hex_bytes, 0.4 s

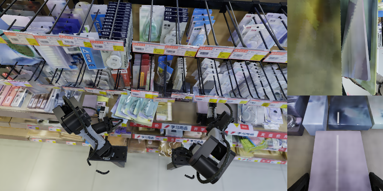R 390 890 357, 5 67 75, 100 -2 -5, 93. L -113 830 291, 92 12 38, 12 -99 3, 2. Camera 924, 1 88 48, 100 -1 0

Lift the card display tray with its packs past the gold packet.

7FB8018017F980A7F90008E364C7C37D596E80BFFF
